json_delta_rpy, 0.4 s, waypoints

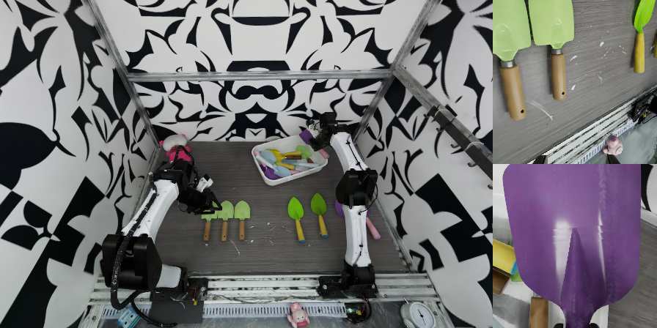R 609 -294 127, 53 -3 -85, 37 -89 26, 17. L 236 176 173, -1 -63 -77, 0 -77 63, 38. Camera -120 64 884, 63 -1 -78, -1 -100 0

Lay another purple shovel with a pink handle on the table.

{"right": {"position": {"x": -143.4, "y": 25.5, "z": 18.2}, "rotation": {"roll": 8.7, "pitch": 2.6, "yaw": -7.0}, "grip": 0.00}, "left": {"position": {"x": -0.1, "y": 0.0, "z": -0.1}, "grip": 0.39}}
